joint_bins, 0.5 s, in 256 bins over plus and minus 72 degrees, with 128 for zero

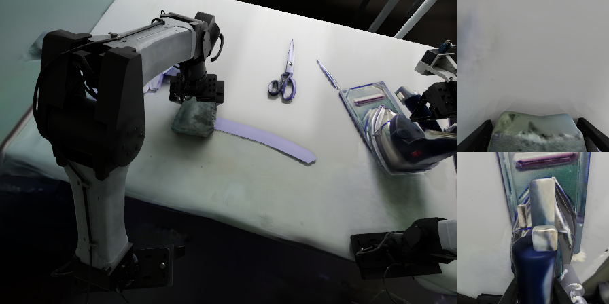R joints -14 91 75 -73 -2 -20, 276 -374 137, 4 4 -100, 9 -100 -3, 32. L joints -23 130 101 -57 -1 -18, 417 138 16, 7 -1 -100, -9 -100 0, 94. Camera 46 99 564, 36 -6 -93, -6 -100 4

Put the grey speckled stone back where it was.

130 133 130 130 129 129 0 128 127 127 128 128 128 255
